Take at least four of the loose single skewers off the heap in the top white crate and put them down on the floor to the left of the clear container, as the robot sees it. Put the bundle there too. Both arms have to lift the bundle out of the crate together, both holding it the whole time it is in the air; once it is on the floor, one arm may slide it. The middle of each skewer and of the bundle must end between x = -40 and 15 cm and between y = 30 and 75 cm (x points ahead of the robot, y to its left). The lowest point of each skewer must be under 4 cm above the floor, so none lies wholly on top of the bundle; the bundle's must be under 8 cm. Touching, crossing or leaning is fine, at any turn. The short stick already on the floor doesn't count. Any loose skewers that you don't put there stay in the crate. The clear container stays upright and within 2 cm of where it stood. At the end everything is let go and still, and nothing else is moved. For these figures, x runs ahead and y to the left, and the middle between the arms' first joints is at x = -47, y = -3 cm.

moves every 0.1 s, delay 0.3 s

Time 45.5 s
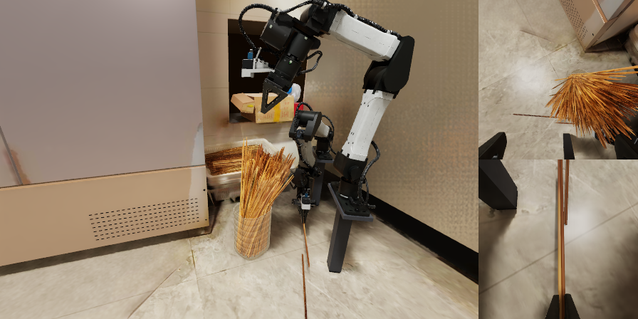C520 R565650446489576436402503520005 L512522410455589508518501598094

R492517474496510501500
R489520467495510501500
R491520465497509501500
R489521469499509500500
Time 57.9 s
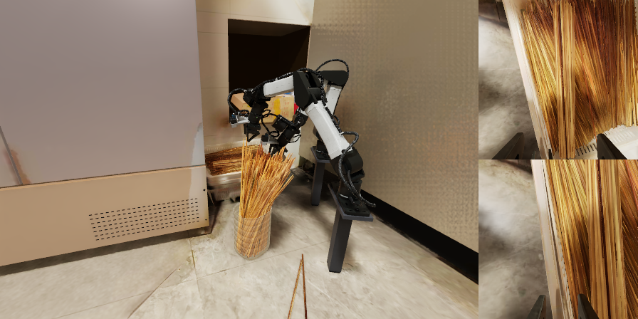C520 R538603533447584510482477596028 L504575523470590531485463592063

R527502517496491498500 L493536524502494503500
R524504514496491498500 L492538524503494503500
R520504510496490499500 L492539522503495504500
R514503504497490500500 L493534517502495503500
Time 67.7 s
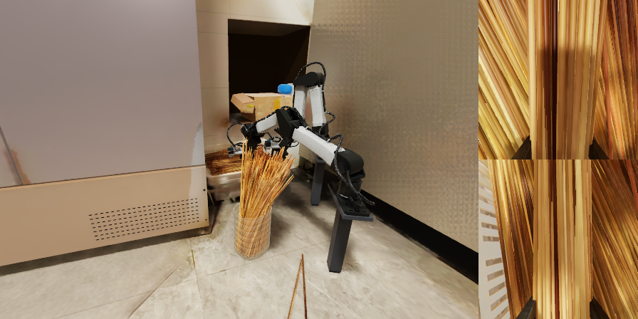C520 R544617553448585508480479596040 L498618544465587535482458589041

R502500499 L500504497
R502500499 L500504498
R501500499 L500504498
R501500498 L500504497
R501500499 L500504497
R502500499 L500504498
R501500498 L500504498
R502500498 L500504498
R502500498 L500504498
R502500498 L500504498
R502500498 L500504498
R502500498 L500504497
R501500498 L500504497
R502500498 L500504497
R502500498 L500504498
R501500498 L500504498
R501500498 L500504498
R501500498 L500504497
R501500498 L500504497
R501500498 L500504498
R501500498 L500504497
R501495498 L500496497
R502490498 L500489497
R502481498 L500477497
R501473498 L500467496
R499468497499498501500 L499459494
R496465497499497502500 L496453492499497502500
R493462497499496504500 L493446491499496504500
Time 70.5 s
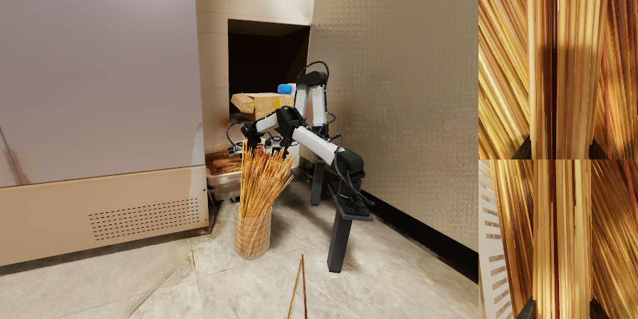C520 R546614553450586508481480596040 L500617544468588535481458589041

R491459497500496505500 L491440490500495506500
R490456497500495505500 L490433488500495507500
R489455497500494505500 L489427486500495508500
R489452496500493505500 L489423483500494509500
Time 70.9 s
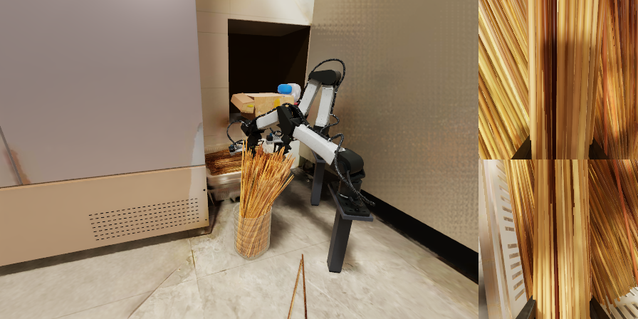C520 R548607551452587507480481596040 L502613543473590533478460589041

R489451494500492506500 L490421480500493509500
R490462495500494506500 L489432484500494509500
R490461493500493506500 L490430482500494509500
R492458491500492505500 L492429478500493509500
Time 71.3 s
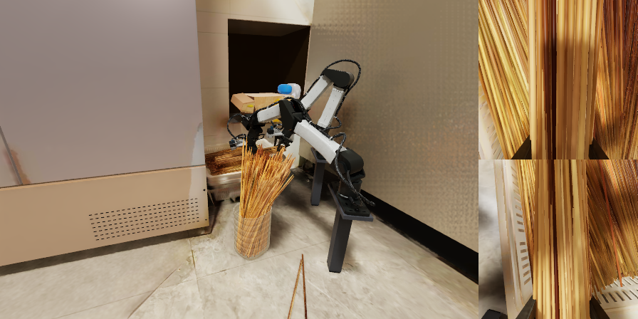C520 R548596550452588504476482595040 L503603539472591532474461588041

R491463493500493505500 L492433480500493509500
R490455492501491507500 L491424477501492510500
R490451490501490507500 L493420472501490510500
R492460490501491506500 L493429476501492510500
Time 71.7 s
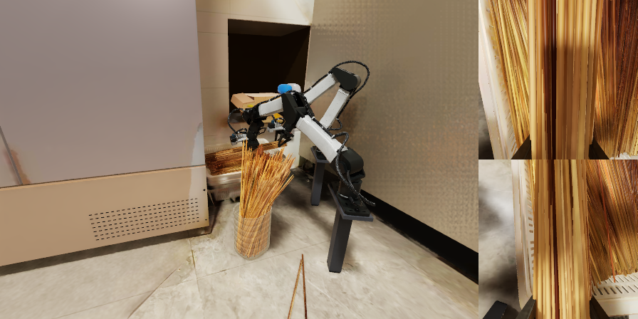C520 R549588548452588501472484595040 L504595535472591529471463588041

R492454486500490506500 L494422470501490510500
R493450483500488506500 L497419465500489510500
R495459486500490505500 L498428469500490509500
R494469490500492506500 L495437478501492510500
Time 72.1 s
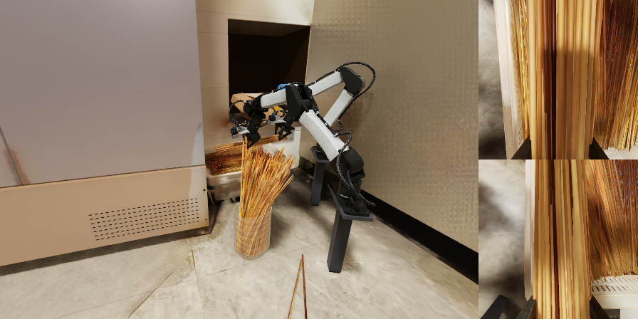C520 R548579546451587498467483593040 L504585531469591528466462586041

R495482494500495506500 L495452485501495509500
R497488495501496504500 L496459488501496508500
R496488497501496505500 L495459490501497508500
R495488498502496505500 L495459491502497509500
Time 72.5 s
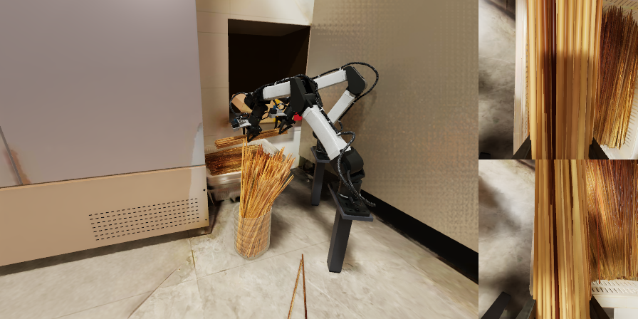C520 R547571543451587494462484591040 L504577526467591524462463585041

R495487498502496505500 L494458492502497509500
R494487499502496505500 L494458492503497509500
R494487499502496505500 L494458492502497509500
R494487499502496505500 L494458492502497509500
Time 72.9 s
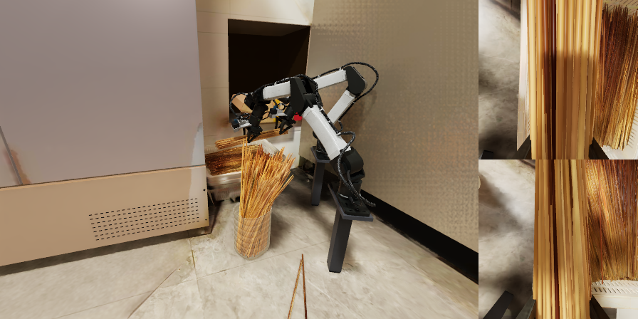C520 R548571542451587493461485591040 L505578525468592523461465585041

R494487499502496505500 L494457492502497509500
R494487499502497505500 L493457493503497510500
R494487499502497505500 L493456494503497510500
R494489499502497505500 L493457494503497510500
R494489499502497505500 L493457493502498510500
R494489499502497505500 L493457493503498510500
R494489499502497505500 L493457493502498510500
R494489499502497505500 L493457493502498510500
R494489499502498505500 L493457494502498510500
R494490499501498505500 L493457494503498510500
R495492500501498504500 L493457494503498510500
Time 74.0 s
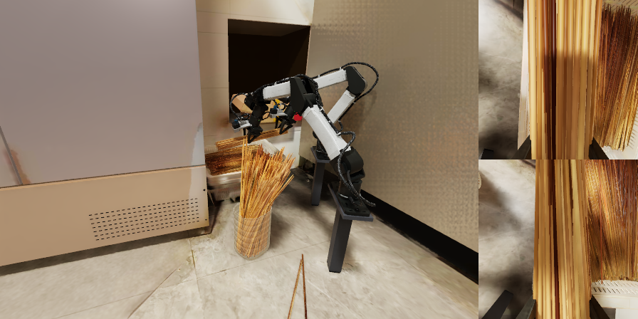C520 R548571542451587493461485591040 L505578524468592523460465585041

R495494500501499503500 L493457494502499510500
R495494500500499503500 L493457494502499510500
R495494500500499503500 L493457494502499510500
R495495500500499503500 L493457494502499510500
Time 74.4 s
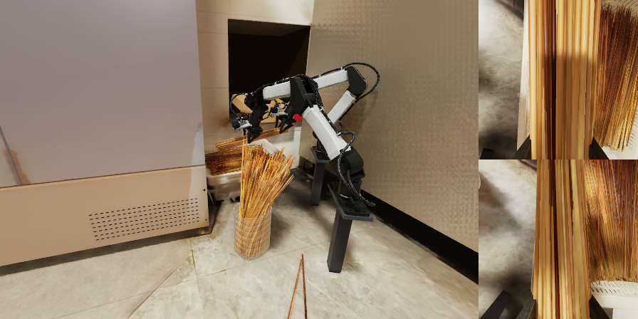C520 R548569542450586494460483590040 L505578524468592523459465584041

R495478492500494503500 L496439479502494510500
R496462484499490503500 L500421465501490510500
R496465485499491503500 L499423467502491511500
R497479488498494503500 L498434474501494511500
R500481482497493501500 L503438466499492509500
R502474475496490498500 L508432455499489507500
R501475478497491499500 L506433459500490508500
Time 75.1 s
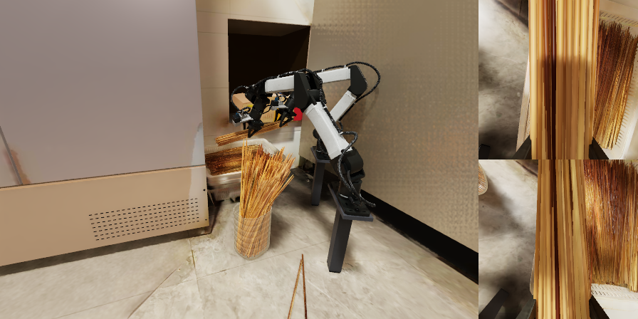C520 R546558540447584492454479586040 L504566519463590522454462581041

R498471474497489499500 L506424451500489509500
R500488481497493498500 L505440463500492508500
R501484474496491496500 L508437454500490507500
R500485472496491495500 L508437451500490507500
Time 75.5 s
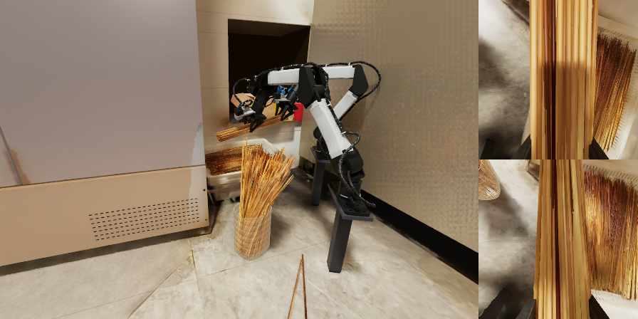C520 R545549534447583487447479582040 L505558510462591516448464577041

R500489478496493495500 L506441459501492508500
R499491477497494495500 L506441459502492509500
R500494476497494494500 L508445458502492508500
R500498480497495493500 L507450463502493508500
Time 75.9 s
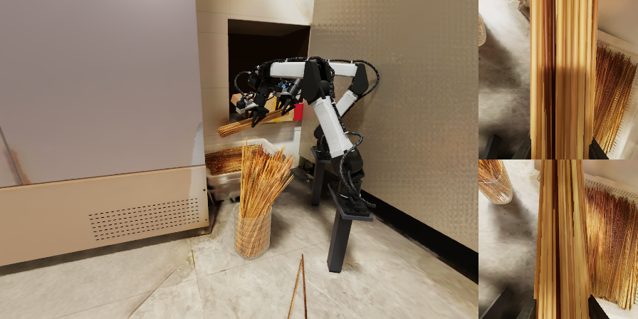C520 R544541527447583481439479577040 L507549499462592510441468574041

R499497477497494494500 L506448460503492509500
R499497474498494493500 L506449457503492509500
R498497470498494493500 L506450453503492508500
R497498467498494493500 L505450450503492509500
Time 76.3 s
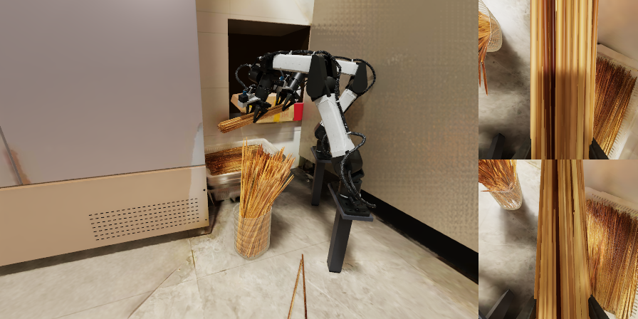C520 R543536520449583477434480573040 L508544491462592505436470570041

R497500466498494493500 L505452450503492509500
R497503469499495492500 L505456454503493509500
R496506468499495492500 L503459453504494509500
R495508466500496492500 L502462453504494509500
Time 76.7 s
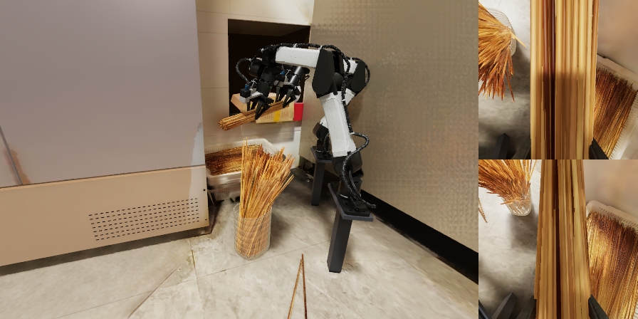C520 R542531510451582471429481567040 L509539477464593500430472566041

R495510466500496491500 L502464454504495509500
R494511465501497492500 L500465454504495510500
R495513465501497492500 L501468454505495510500
R495514463501497492500 L501470452505495511500
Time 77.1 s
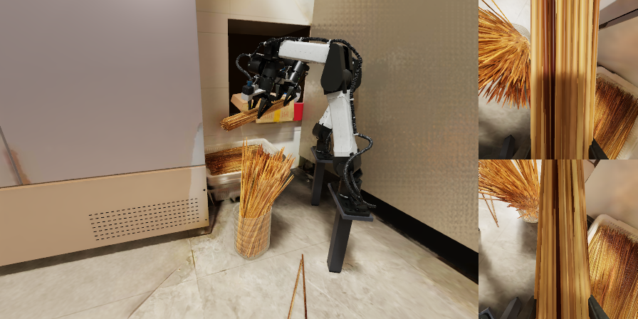C520 R539528498455583466423484562040 L509536463466594495424476561041

R497514475502499493500 L500470466505497512500
R497514475502499494500 L499470467505498513500
R497514474503500494500 L498471466505498513500
R496514465503499494500 L499472457505497513500
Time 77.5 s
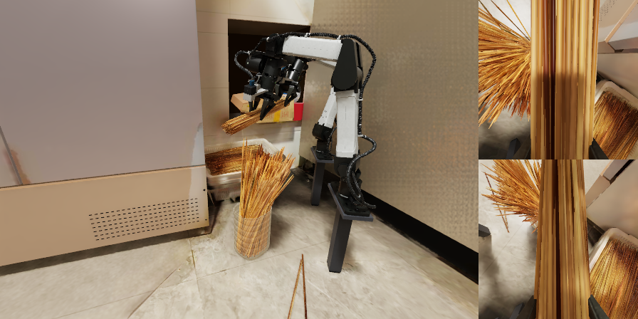C520 R538528486459583462419487557040 L511536449469595491420479556041

R495514474503500495500 L497470466504498514500
R497514475503500495500 L497472468504498515500
R499515474503501494500 L498474467504499514500
R499516465503500494500 L500476458503498514500
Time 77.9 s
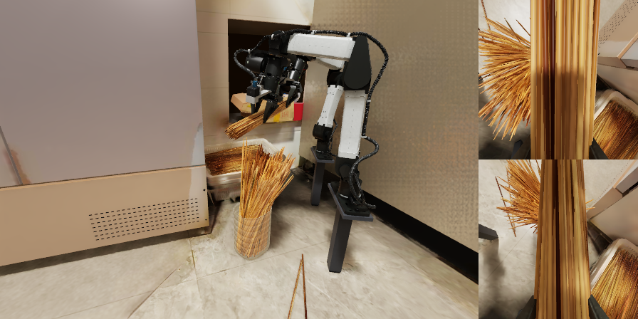C520 R537528475462583459416488553040 L512536437471595490417480552041

R498515474503501495500 L498473467502499515500
R500516475503501495500 L498474468502499516500
R501517473503502495500 L498477468502499516500
R501518468503501495500 L500478461501499515500
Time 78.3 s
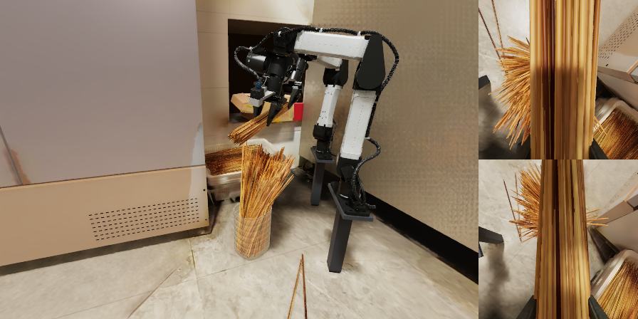C520 R537528465465583457414489549040 L514536426473596490414481548041

R502518464503501495500 L501477457500498516500
R503518464503502496500 L500478458499499517500
R503518470503503496500 L499479464499500517500
R504519470503503496500 L499480464498500517500
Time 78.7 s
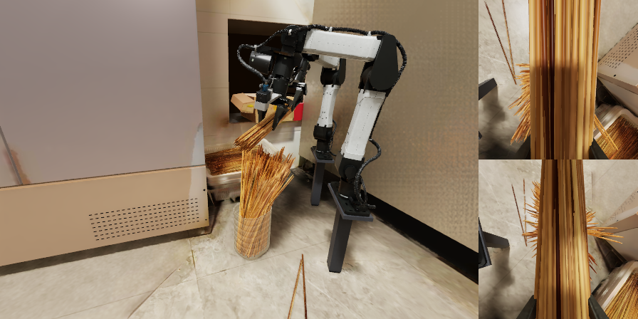C520 R539529455467583455412490546040 L517538415475596491413482545041

R504519468503503496500 L498480463497500518500
R503519473503504496500 L496480468497501518500
R503520471503504496500 L496480466496501518500
R502521470503504497500 L495481464495501518500
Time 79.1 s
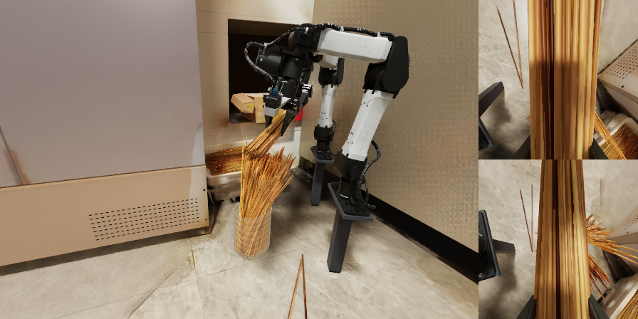C520 R541531444470584454410490542040 L521540402477597491411482542041

R501520475503504497500 L494481469494501518500
R500523473502504497500 L494483467493500518500
R500525471502503497500 L494484465493500519500
R499524473502503497500 L492483467492500519500
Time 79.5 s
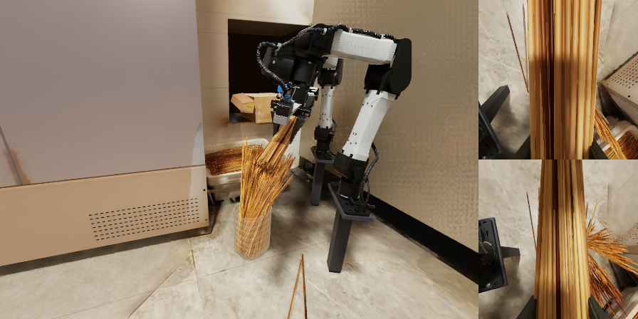C520 R544533433472584453408491539040 L525542391478597491409483538041

R498526471502503497500 L492483463491500519500
R497527470502503497500 L491484462491500519500
R497527470502503497500 L491483463490500518500
R495530469502503497500 L490486461489499518500
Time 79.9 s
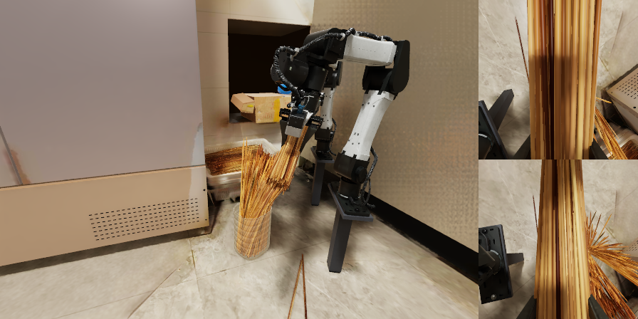C520 R545536425474584452407491535040 L529546382478597492408482534041

R493533468502502497500 L489488460489499517500
R493537466502502497500 L490492457490499517500
R492540464501501498500 L490495455490499516500
R491542464501501497500 L489497456489498515500
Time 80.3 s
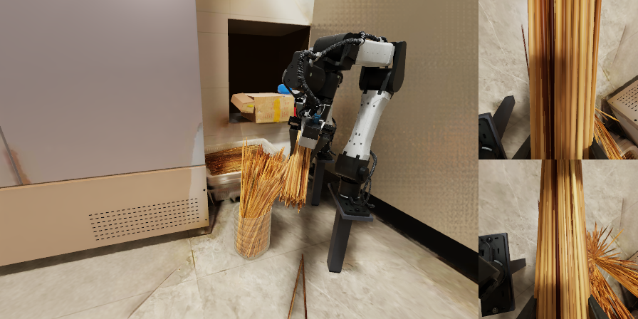C520 R547540415476584450405491530040 L532549372476597489406480528041

R490543464501500497500 L489498456489498514500
R491536474501501497500 L486491466489499514500
R491537473501501497500 L487491465489499514500
R490539472501500497500 L489494464489498513500
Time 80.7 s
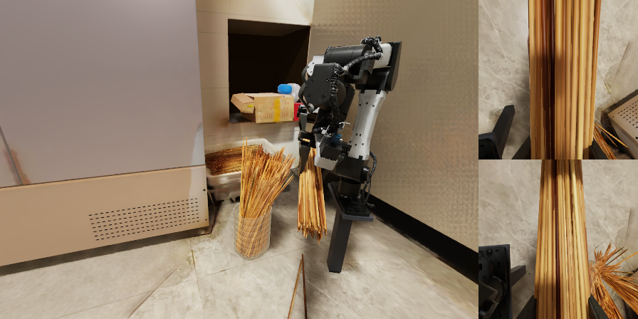C520 R547547404478583449403489524040 L535556360475596487405478522041

R490545466501498497500 L491499457489497513500
R490541474501500496500 L490495466489498512500
R491542474501500496500 L488496467489499511500
R490544473501500497500 L488498466489499511500
